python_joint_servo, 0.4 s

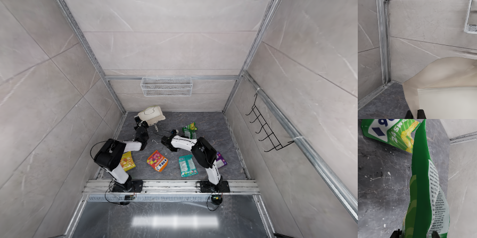R joints 53 115 80 -65 60 29, 322 -117 122, 64 -59 -49, 13 -55 83, 25. L joints -20 99 39 65 -45 0, 445 273 227, 90 43 6, 43 -90 6, 3. Camera -118 -56 906, 64 0 -77, 0 -100 0
right.servo_j([0.932, 2.011, 1.404, -1.132, 1.051, 0.511])
right.gripper.move(0.025)
left.servo_j([-0.344, 1.736, 0.676, 1.135, -0.793, 0.004])
left.gripper.move(0.003)

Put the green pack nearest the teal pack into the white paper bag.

right.servo_j([0.940, 2.011, 1.400, -1.158, 1.066, 0.529])
right.gripper.move(0.000)
left.gripper.move(0.000)
